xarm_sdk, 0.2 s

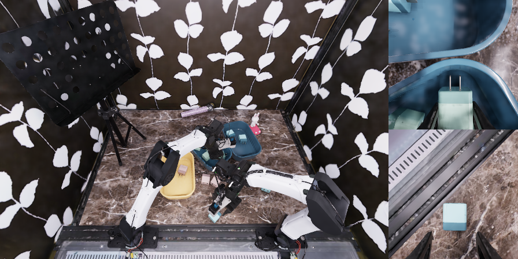R 99 -52 70, -35 34 -87, 71 70 -1, 55. L 379 -77 42, 9 -43 -90, -98 -18 -1, 41. Camera -129 59 867, 64 0 -77, 0 -100 1
right.set_servo_cartesian([99.4, -52.4, 69.5, -179.1, -29.5, 134.1])
right.set_gripper_position(492)
left.set_servo_cartesian([379.3, -77.3, 42.1, -179.2, -26.3, -80.2])
left.set_gripper_position(368)

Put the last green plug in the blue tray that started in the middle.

right.set_servo_cartesian([99.2, -52.6, 69.5, -179.0, -29.5, 134.0])
right.set_gripper_position(504)
left.set_servo_cartesian([378.5, -83.0, 26.4, -180.6, -28.8, -80.7])
left.set_gripper_position(0)
